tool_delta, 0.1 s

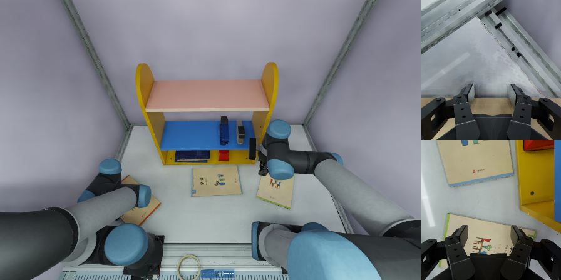R 229 755 469, 0 99 11, 14 -11 98, 62. L -452 877 296, -23 93 -29, -79 0 62, 50. Camera 898, -1 77 64, 100 1 0

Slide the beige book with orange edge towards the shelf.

R500500500500500500501 L483495492501500497499
